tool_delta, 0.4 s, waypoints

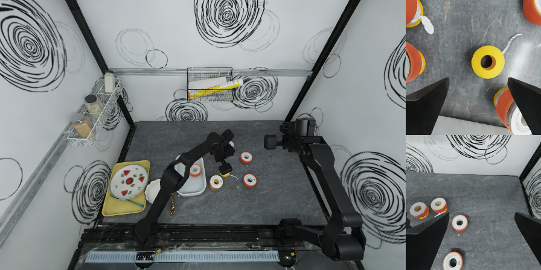R 348 588 477, -4 64 77, 100 0 5, 85. L 102 818 474, 20 98 4, 36 -3 -93, 74. Camera 896, 0 77 64, 100 0 0

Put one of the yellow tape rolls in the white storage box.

R500500500500500500500 L515519525501491501500
